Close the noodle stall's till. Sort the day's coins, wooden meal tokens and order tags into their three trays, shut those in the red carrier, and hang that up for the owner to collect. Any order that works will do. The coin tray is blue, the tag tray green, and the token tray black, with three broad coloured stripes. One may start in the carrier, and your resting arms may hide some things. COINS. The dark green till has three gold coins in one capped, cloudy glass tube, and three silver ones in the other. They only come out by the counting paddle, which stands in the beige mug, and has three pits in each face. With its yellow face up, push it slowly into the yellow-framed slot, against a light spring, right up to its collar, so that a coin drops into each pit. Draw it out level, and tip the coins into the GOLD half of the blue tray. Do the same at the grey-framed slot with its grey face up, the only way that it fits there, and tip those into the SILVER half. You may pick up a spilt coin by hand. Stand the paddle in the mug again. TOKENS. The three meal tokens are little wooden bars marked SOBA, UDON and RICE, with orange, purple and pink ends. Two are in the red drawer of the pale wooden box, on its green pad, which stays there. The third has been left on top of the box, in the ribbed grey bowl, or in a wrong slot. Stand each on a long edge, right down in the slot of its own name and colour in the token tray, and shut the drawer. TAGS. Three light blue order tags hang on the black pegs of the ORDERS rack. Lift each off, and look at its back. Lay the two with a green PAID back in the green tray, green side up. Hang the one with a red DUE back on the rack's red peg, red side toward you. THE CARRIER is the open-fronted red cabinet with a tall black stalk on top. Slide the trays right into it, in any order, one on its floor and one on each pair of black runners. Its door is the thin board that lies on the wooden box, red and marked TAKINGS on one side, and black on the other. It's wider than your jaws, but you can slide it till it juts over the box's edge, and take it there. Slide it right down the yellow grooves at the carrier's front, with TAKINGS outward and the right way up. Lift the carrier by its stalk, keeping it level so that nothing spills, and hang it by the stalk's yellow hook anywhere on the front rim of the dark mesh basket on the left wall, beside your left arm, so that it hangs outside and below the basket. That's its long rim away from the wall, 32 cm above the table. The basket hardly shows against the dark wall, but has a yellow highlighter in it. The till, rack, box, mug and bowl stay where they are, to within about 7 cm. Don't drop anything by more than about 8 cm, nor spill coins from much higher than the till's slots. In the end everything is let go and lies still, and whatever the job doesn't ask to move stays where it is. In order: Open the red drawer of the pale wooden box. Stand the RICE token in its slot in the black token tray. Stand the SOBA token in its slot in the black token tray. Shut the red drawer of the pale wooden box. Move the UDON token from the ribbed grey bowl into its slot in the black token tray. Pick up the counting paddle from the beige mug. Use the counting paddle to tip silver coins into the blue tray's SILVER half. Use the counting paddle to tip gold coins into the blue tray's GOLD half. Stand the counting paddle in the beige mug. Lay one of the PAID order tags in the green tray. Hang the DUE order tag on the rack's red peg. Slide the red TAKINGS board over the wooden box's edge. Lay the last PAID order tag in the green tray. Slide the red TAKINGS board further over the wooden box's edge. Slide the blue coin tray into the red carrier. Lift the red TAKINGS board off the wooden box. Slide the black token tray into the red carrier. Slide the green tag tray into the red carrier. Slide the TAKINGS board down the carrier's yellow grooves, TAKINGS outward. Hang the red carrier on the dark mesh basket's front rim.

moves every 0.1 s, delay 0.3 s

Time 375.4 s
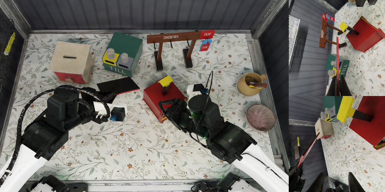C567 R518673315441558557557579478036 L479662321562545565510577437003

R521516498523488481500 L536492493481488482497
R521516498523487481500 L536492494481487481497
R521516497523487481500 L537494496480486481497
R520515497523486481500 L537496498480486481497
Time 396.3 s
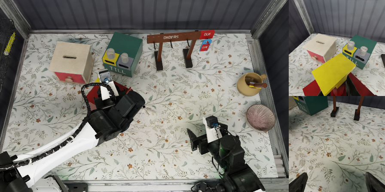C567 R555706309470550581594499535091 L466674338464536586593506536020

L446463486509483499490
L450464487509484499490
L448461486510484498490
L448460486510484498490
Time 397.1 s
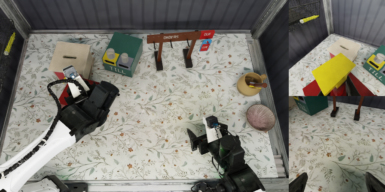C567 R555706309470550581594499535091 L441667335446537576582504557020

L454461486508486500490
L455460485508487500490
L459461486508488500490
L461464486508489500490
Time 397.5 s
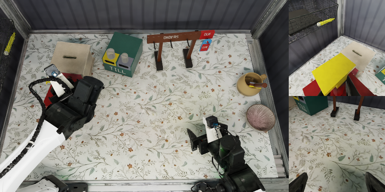C567 R555706309470550581594499535091 L429664334437537569575504566020

L466467488508491500490
L469470489508493500490
L478471491509495500490
L482472492510496500490
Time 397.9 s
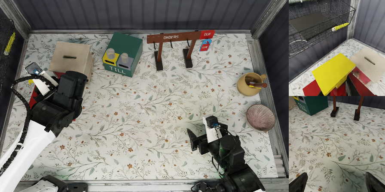C567 R555706309470550581594499535091 L417661332430537561567505574020

L484475494510497500490
L484477494509497500490
L484478493509497501490
L489478493509498501490
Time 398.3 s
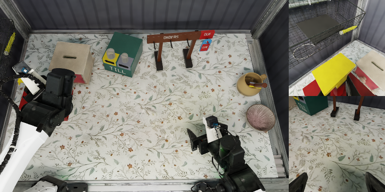C567 R555706309470550581594499535091 L411659331428537558564505576020

L489478494509498501490
L489477495509498500490
L487476495510497500490
L489476494510497500490
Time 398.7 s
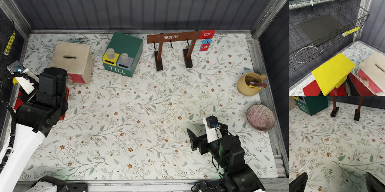C567 R555706309470550581594499535091 L407659332427537558564506577020

L492476494510497500490
L495477493510498500490
L495477493510498500490
L495476493511498500490
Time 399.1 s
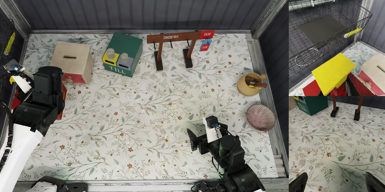C567 R555706309470550581594499535091 L405659332427537557563506577020

L495476492511497500490
L496479493509497500490
L496486496506497501490
L497492498503497501490
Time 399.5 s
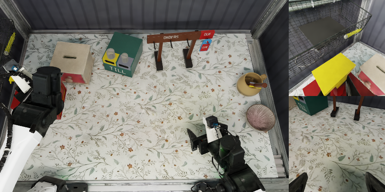C567 R555706309470550581594499535091 L405658332427537558564505577020

L498495499502498501490
L499496500
L500497500
L500498501
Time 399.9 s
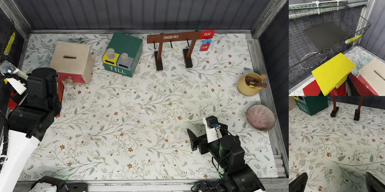C567 R555706309470550581594499535091 L404654331426533559562500578020

hold
L501498501
hold
hold
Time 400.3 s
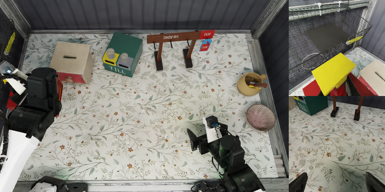C567 R555706309470550581594499535091 L404653330425532558561500579020

hold
L497497500499501498490
L492495499498501496490
L486495500497501494490
L483499501496501493490
L490505502496503494490
L492507503497504494490
L490505503498503496490
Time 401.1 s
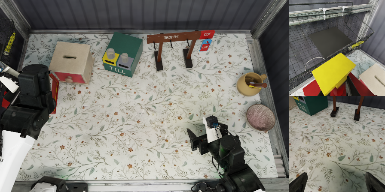C567 R555706309470550581594499535091 L400649330425533557559496581021

L490503502499502496490
L491503500
L493505499499501499490
L492507498498500499490
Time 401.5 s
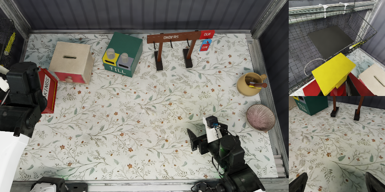C567 R555706309470550581594499535091 L397650331428537558560493580021

L490509497
L490510496497498500490
L494510497
L498510499
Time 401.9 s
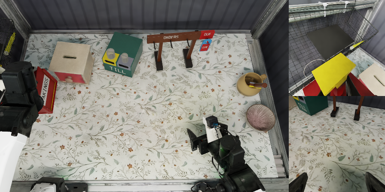C567 R555706309470550581594499535091 L395650331429539558560492579021

L499510499
L499510499
L499510499
L499510499
L500508499
L501503500
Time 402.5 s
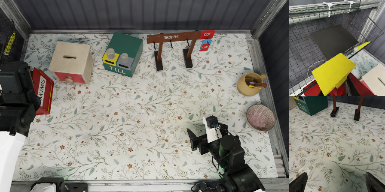C567 R555706309470550581594499535091 L393651330427539556559493581021

L502499501
L502498501
L502499502
L502501502
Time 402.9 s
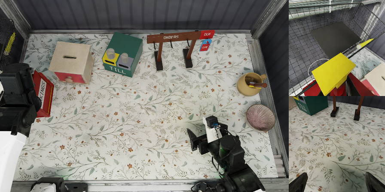C567 R555706309470550581594499535091 L392653329427541555558496581021

L501501502
hold
hold
hold
